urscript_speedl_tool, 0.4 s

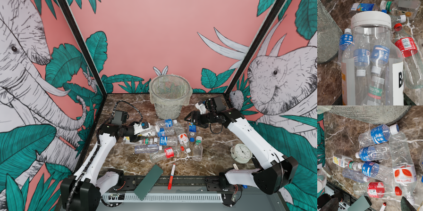R 187 638 415, -59 74 32, 78 62 2, 74. L -83 680 365, 70 65 27, 19 20 -96, 56. Camera 877, 0 76 65, 100 0 0

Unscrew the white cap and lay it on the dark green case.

speedl(in_tool([-0.051, -0.113, 0.025, 0.30, -0.31, 0.15]), a=5) # right
rq_move(51) # right
speedl(in_tool([-0.001, -0.002, 0.000, -0.01, 0.00, 0.01]), a=5) # left
rq_move(211) # left
